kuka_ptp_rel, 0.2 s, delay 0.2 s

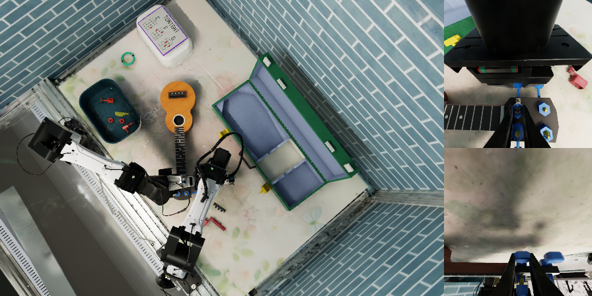R joints 29 113 79 -65 -18 62, 257 -103 50, -28 21 -94, -57 -82 -1, 21. L joints -68 102 62 -14 -22 -26, 217 -76 86, 55 -37 -75, -58 -82 -2, 16. Camera 307 -181 1269, 8 10 -99, 77 -64 0

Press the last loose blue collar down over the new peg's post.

R: PTP_REL {A1 -0.02, A2 0.00, A3 0.17, A4 -0.18, A5 0.06, A6 -0.03}
R: GRIP(0.0)
L: PTP_REL {A1 -0.03, A2 0.51, A3 -0.54, A4 1.09, A5 -0.03, A6 -0.03}
L: GRIP(0.0)
